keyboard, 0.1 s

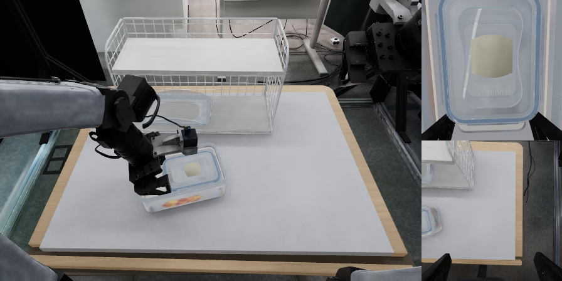R 248 251 343, 0 89 46, 100 -1 2, 95. L -112 506 339, 33 94 7, 24 -1 -97, 85. Camera 556, -1 75 66, 100 1 0

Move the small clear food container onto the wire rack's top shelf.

-
